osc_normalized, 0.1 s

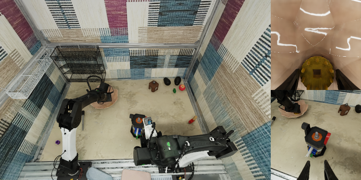R 121 -125 259, 79 22 -56, 26 -97 -2, 25. L 500 175 27, 50 6 -87, 12 -99 1, 63. Camera -132 -73 893, 64 -1 -77, -3 -100 -1

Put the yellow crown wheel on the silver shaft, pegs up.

[0.000, 0.000, 0.000, 0.000, 0.000, 0.000, 0.45, -0.001, 0.000, 0.013, 0.000, 0.001, 0.014, -0.01]
